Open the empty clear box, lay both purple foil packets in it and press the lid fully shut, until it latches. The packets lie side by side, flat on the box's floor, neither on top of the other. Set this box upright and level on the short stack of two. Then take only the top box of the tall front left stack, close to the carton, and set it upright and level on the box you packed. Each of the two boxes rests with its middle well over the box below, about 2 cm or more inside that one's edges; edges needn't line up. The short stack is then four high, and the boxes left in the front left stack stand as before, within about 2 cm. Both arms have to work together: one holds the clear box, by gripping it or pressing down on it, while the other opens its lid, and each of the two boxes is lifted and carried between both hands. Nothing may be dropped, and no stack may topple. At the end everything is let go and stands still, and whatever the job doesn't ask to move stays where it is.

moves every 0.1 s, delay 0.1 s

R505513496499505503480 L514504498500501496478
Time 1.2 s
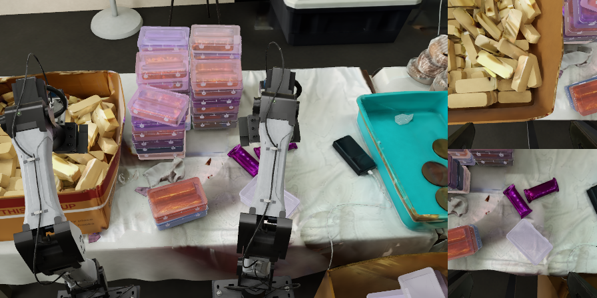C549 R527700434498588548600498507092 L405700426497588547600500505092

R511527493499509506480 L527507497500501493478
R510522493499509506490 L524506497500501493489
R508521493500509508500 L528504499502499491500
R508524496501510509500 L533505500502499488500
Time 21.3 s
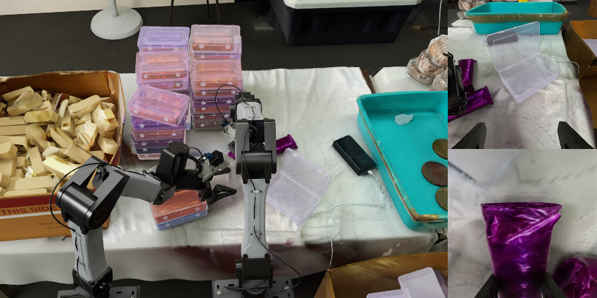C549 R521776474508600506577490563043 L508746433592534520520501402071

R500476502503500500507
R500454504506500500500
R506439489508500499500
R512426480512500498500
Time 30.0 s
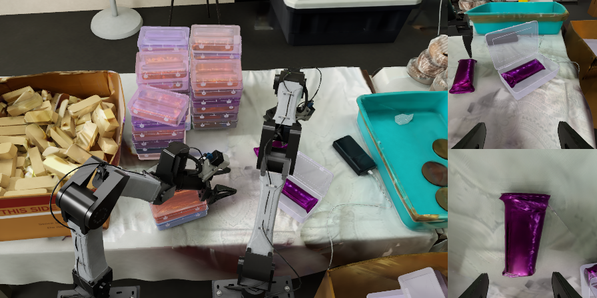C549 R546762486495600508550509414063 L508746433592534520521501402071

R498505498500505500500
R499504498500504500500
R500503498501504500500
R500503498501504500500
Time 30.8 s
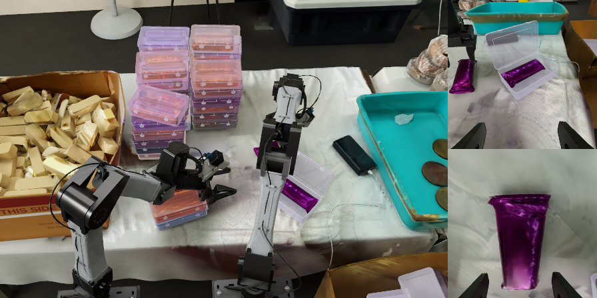C549 R546767485495600508545510411063 L508746433592534520521501402071

R499497498
R499496499
R499496500
R500497500
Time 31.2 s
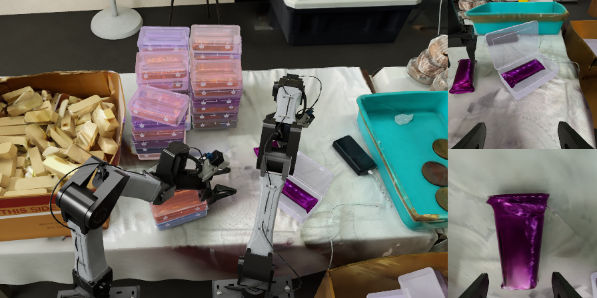C549 R546767485495600508544510411063 L508746433592534520521501402071

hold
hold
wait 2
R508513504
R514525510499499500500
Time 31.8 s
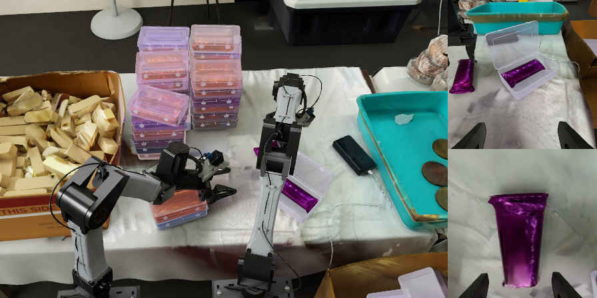C549 R546766485495599509544510411063 L508746433592534520521501402071

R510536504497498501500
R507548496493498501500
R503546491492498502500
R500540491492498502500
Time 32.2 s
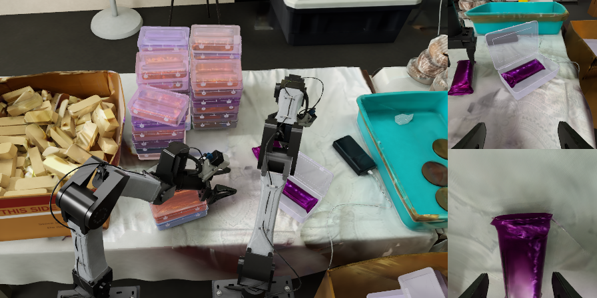C549 R548771487495599510544511411063 L508746433592534520521501402071

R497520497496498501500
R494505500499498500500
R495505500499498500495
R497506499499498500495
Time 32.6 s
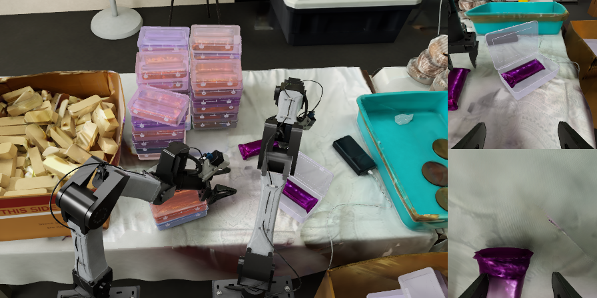C549 R548772487495599510544511411062 L508746433592534520521501402071

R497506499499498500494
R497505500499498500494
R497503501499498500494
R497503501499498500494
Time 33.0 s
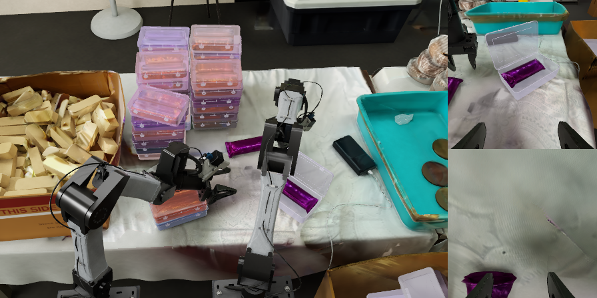C549 R548773487495599509544511411053 L508746433592534520521501402071

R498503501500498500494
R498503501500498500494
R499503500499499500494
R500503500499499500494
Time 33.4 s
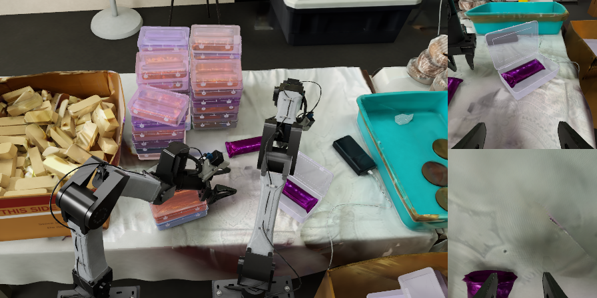C549 R547773487495599509545511411044 L508746433592534520521501402071

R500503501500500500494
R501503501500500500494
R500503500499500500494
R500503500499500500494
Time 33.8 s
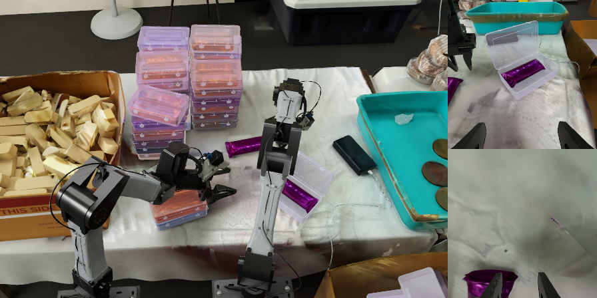C549 R547773487495599509546511412035 L508746433592534520521501402071

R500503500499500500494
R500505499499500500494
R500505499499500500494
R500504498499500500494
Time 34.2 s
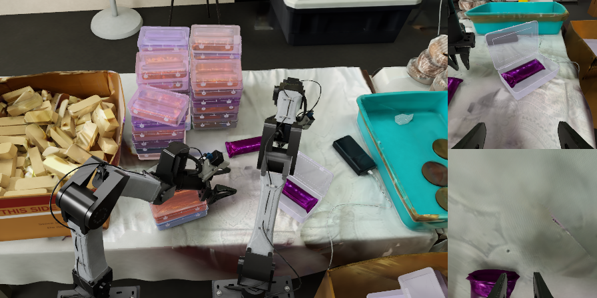C549 R547772488495599510546511412025 L508746433592534520521501402071

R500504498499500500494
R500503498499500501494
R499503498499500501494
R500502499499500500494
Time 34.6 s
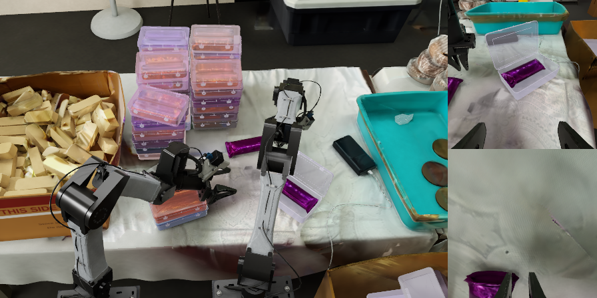C549 R547773487495599509546511412016 L508746433592534520521501402071

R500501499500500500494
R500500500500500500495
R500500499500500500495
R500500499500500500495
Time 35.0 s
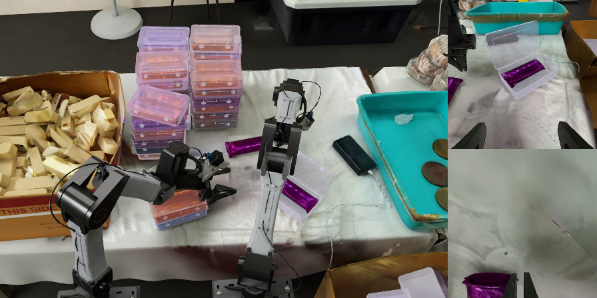C549 R547773487495599509546510412004 L508746433592534520521501402071

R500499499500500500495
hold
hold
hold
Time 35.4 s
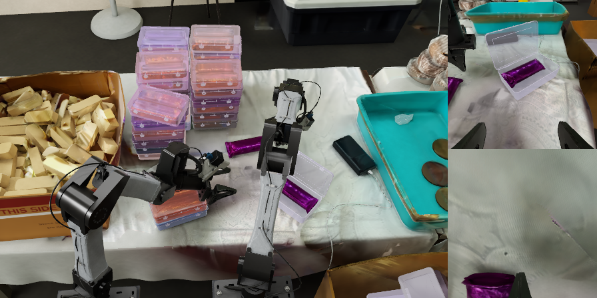C549 R547774487495599509546510412000 L508746433592534520521501402071

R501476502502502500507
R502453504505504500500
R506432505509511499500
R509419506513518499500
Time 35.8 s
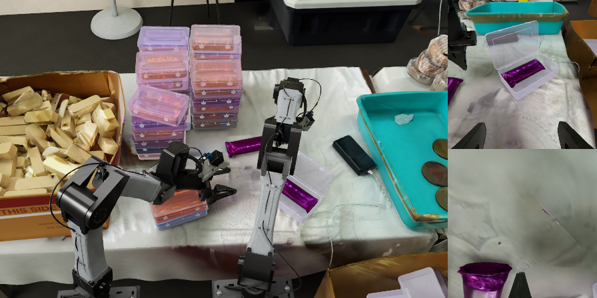C549 R547770485494600506545508411000 L508746433592534520521501402071

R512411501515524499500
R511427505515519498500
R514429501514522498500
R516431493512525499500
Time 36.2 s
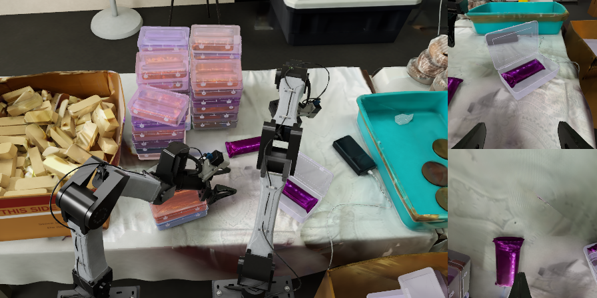C549 R547751485497599515531515406000 L508746433592534520521501402071

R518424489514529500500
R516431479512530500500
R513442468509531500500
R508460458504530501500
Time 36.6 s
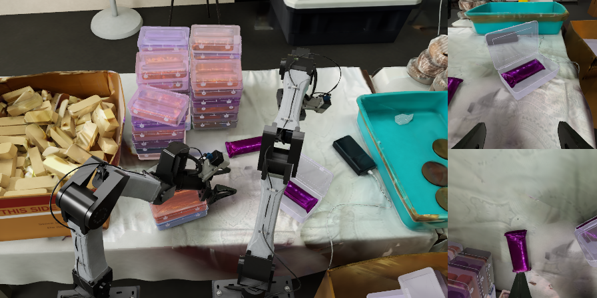C549 R550733479501598522504522402000 L508746433592534520521501402071

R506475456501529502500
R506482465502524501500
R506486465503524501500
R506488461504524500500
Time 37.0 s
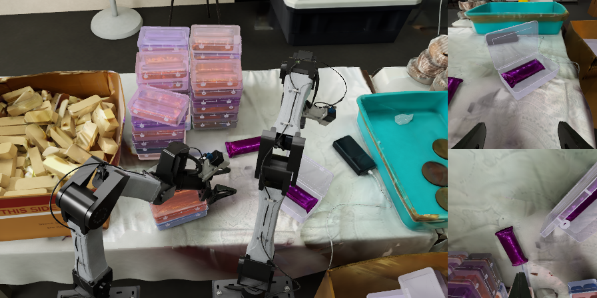C549 R550730467504598518484519403000 L508746433592534520521501402071

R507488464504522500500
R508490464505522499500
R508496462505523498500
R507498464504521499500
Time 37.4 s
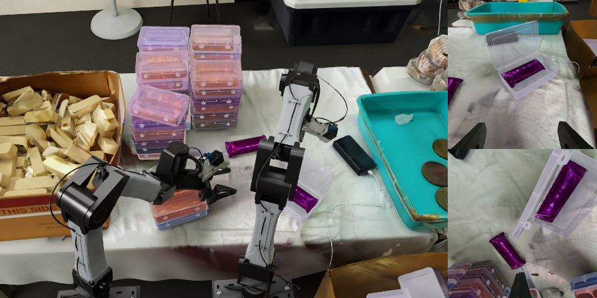C549 R550730455507598518466520408000 L508746433592534520521501402071

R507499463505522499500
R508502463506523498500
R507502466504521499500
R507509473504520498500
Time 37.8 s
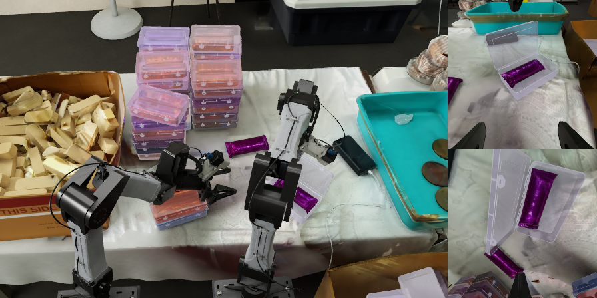C549 R550733442510598518450521416000 L508746433592534520521501402071

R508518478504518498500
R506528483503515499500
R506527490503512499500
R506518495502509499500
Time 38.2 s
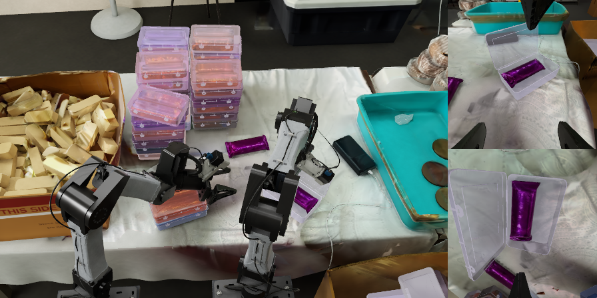C549 R550744436514597519438523425000 L508746433592534520521501402071

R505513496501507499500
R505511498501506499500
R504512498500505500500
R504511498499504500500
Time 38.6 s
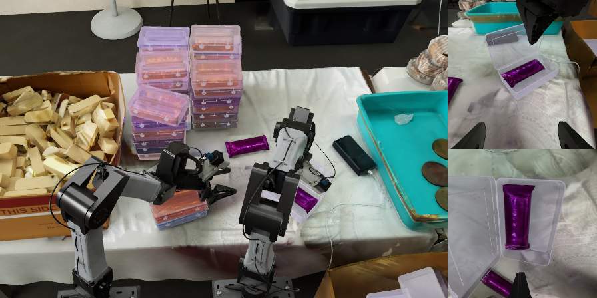C549 R550749435514597518436523427000 L508746433592534520521501402071

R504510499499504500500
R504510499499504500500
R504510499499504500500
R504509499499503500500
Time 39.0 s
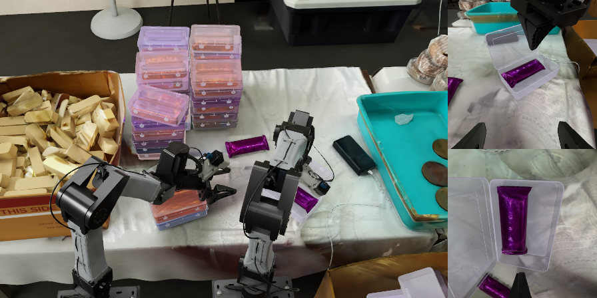C549 R550752435514598516435521427000 L508746433592534520521501402071

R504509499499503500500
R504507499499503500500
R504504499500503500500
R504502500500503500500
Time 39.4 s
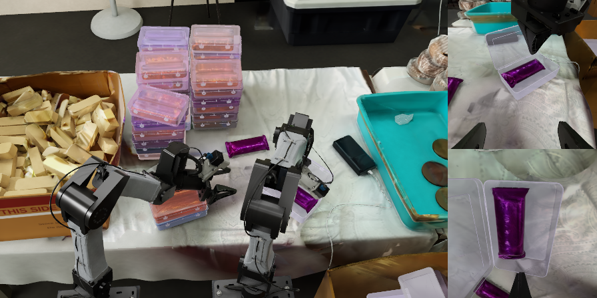C549 R550754435513598515435520427000 L508746433592534520521501402071

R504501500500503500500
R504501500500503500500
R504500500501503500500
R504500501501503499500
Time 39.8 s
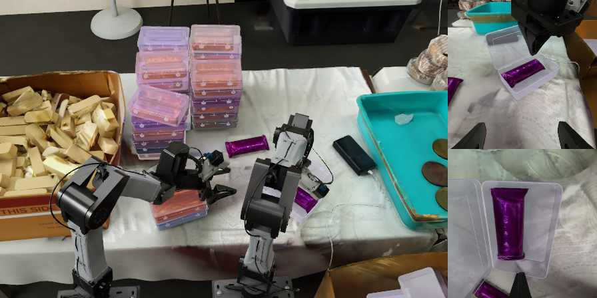C549 R550755435513598515435520427000 L508746433592534520521501402071

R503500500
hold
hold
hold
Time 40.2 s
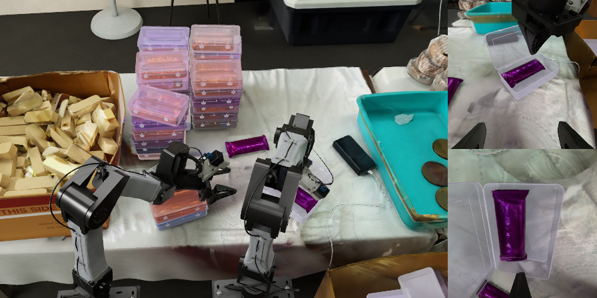C549 R551755435514598515433520428000 L508746433592534520521501402071

R493487511501493500540
R485475522502486500540
R479466531503479500540
R473464535503473501524
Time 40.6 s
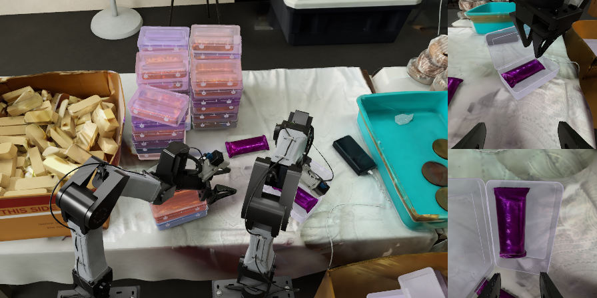C549 R550752437513598515437520425045 L508746433592534520521501402071

R472471535501471501512
R471478537500470502500
R472485541500469501500
R473490543499469501500
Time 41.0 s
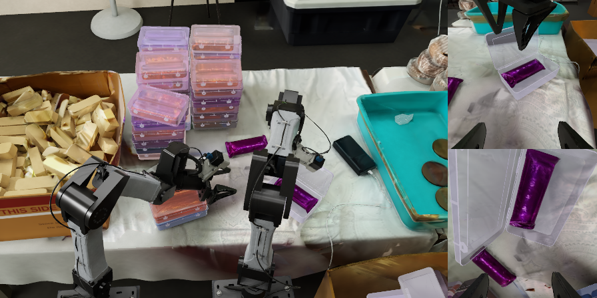C549 R543744447509598517457519412062 L508746433592534520521501402071

R473492544499469501500
R474493544499468502500
R473497544500470502500
R472501544501472501500
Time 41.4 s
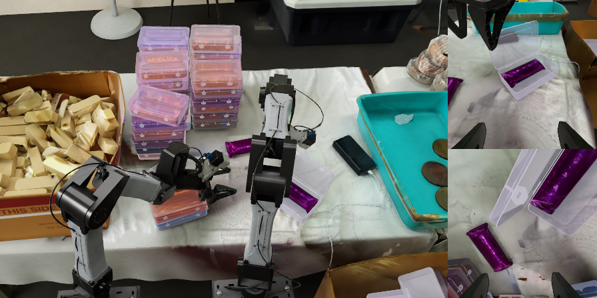C549 R537743463504599515486515402062 L508746433592534520521501402071

R473503537501476501500
R474507534500479502500
R475511534500481502500
R473515537500482502500
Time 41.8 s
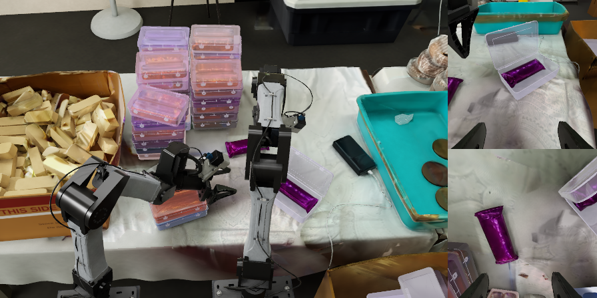C549 R532747473501599514503514401062 L508746433592534520521501402071

R476511527500485502500
R478513525501487502500
R480513524502489501500
R481515524502490501500
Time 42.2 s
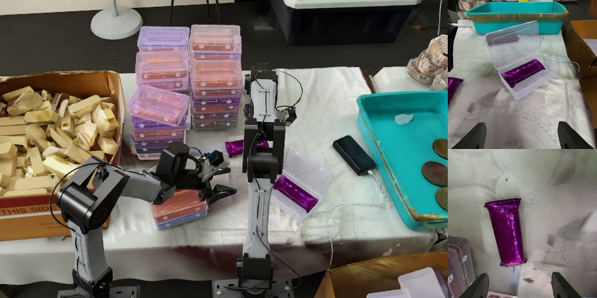C549 R527753481499599512515512402062 L508746433592534520521501402071

R483511518502492502500
R488509512501494502500
R491508508501496502500
R492509508501496501500
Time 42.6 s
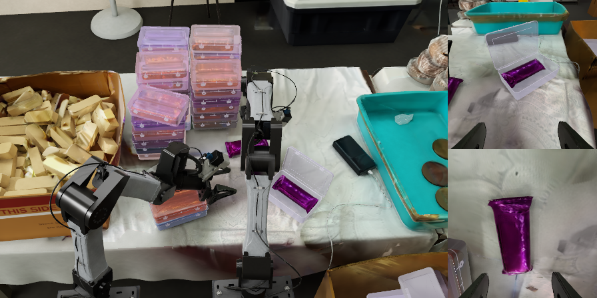C549 R525759485499599511519511402062 L508746433592534520521501402071

R493511506500496501500
R493512503499497501500
R494512502499497501500
R494512501499497501500
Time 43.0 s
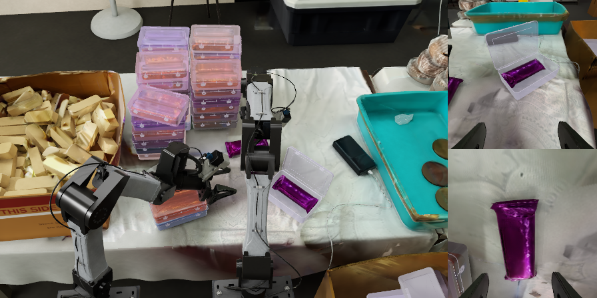C549 R525761487499599512519512403062 L508746433592534520521501402071

R494514500498497501500
R495514499497497501500
R495512499498497501500
R494508499498497501500
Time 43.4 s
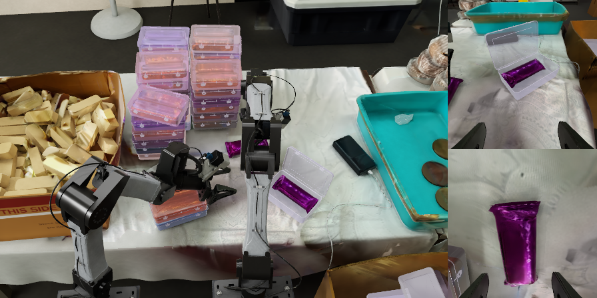C549 R525764487499599511519511402062 L508746433592534520521501402071

R494505499499497501500
R494504500499497501500
R494504499499497501500
R494504500499497501500
R495504499499497501500
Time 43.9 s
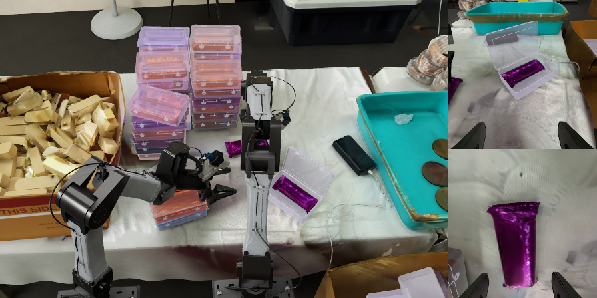C549 R525764487499599511519511402062 L508746433592534520521501402071

R495504500
R495502500
R496500500
R497499500
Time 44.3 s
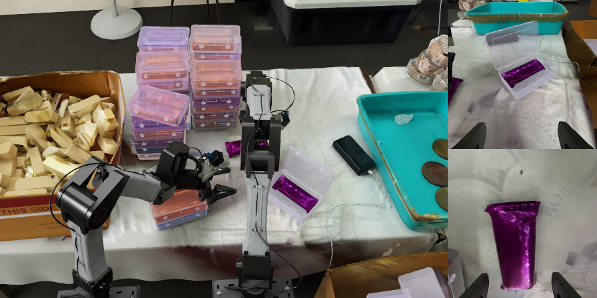C549 R525765486499599510521510403062 L508746433592534520521501402071

hold
hold
hold
R499502509502498500500
R499505518504496500500
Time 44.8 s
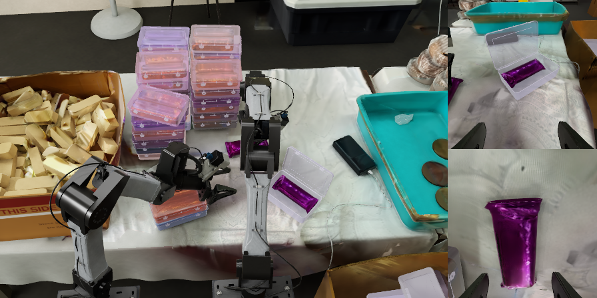C549 R524766486498599510522510403062 L508746433592534520521501402071

R499515514502497500500
R499522505500498500500
R499517500
R499513498
